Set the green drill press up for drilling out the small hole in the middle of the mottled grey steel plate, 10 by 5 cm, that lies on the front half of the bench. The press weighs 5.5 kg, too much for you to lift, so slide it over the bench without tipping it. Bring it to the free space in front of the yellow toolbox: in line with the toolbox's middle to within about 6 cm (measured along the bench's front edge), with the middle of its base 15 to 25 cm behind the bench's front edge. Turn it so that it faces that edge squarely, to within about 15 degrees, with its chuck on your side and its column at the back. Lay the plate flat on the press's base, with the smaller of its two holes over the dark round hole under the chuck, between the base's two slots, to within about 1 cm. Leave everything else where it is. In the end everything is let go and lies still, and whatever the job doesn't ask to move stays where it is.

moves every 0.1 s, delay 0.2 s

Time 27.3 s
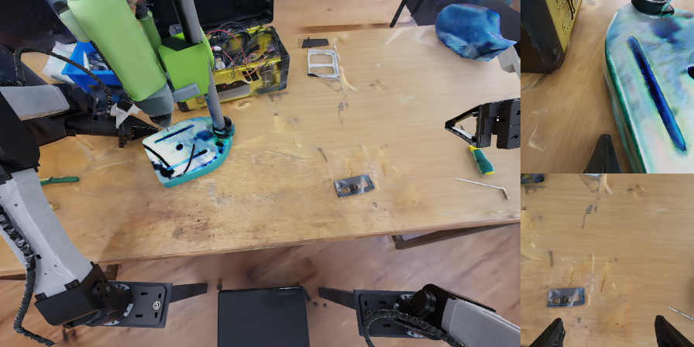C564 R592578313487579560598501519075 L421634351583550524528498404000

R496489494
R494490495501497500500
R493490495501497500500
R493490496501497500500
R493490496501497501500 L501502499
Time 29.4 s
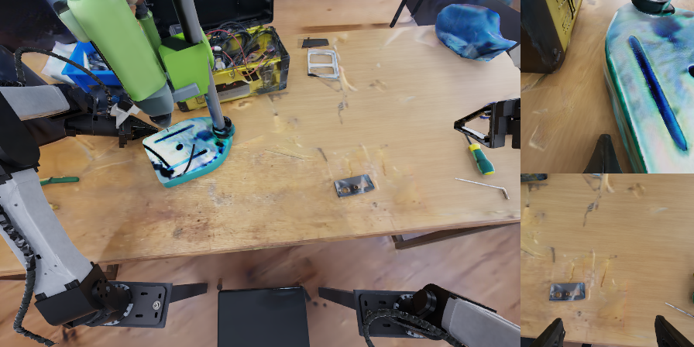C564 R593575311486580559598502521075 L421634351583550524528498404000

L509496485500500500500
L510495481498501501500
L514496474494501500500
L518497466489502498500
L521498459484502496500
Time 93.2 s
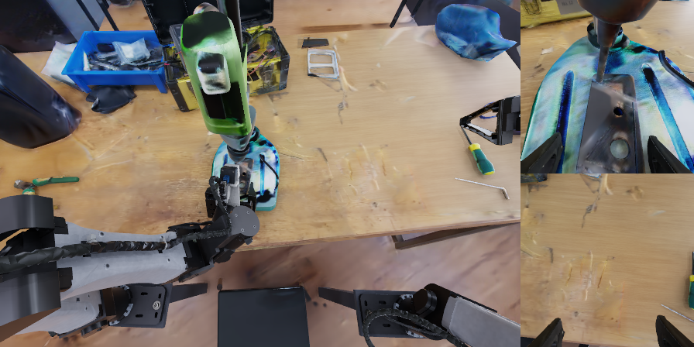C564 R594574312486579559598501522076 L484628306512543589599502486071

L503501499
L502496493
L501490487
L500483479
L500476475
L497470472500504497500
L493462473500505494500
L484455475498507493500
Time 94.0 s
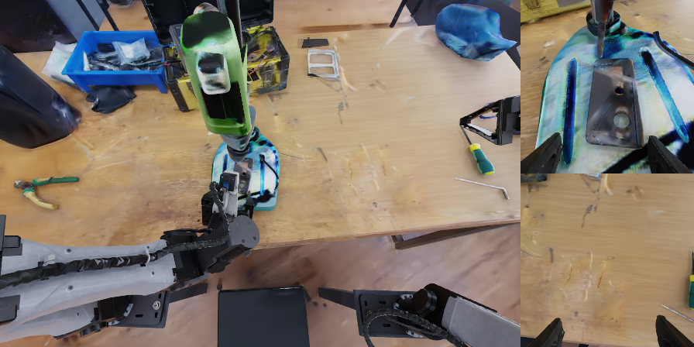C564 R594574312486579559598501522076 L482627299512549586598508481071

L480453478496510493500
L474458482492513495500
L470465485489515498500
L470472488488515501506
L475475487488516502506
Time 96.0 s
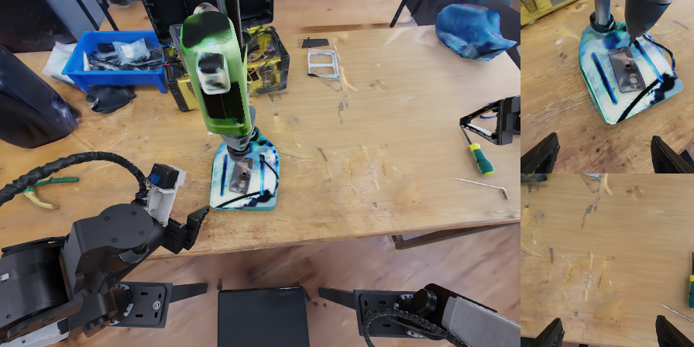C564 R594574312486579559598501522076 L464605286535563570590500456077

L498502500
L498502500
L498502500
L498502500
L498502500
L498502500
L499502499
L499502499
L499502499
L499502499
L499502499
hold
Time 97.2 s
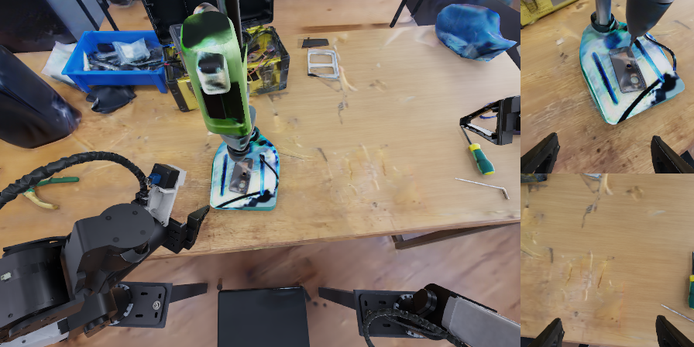C564 R594574312486579559598501522076 L464605287534563570590500456077

hold
hold
hold
hold
hold
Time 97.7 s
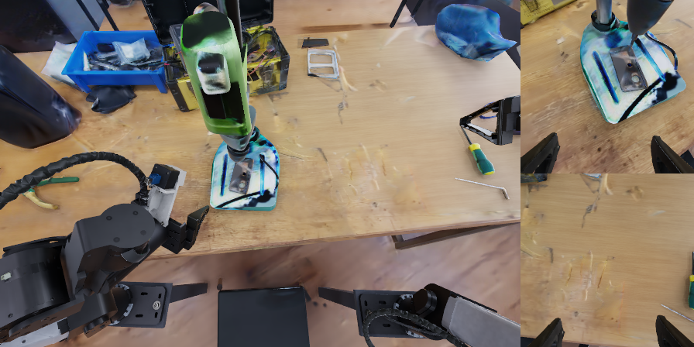C564 R594574312486579559598501522076 L464605287534563570590501456077

hold
hold
hold
hold
hold
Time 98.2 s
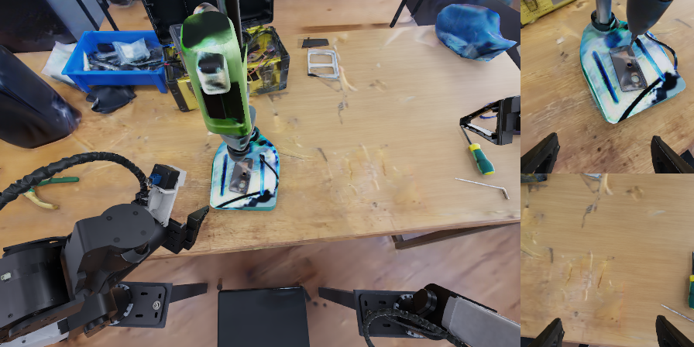C564 R594574312486579559598501522076 L464605286534563570590501456077

done
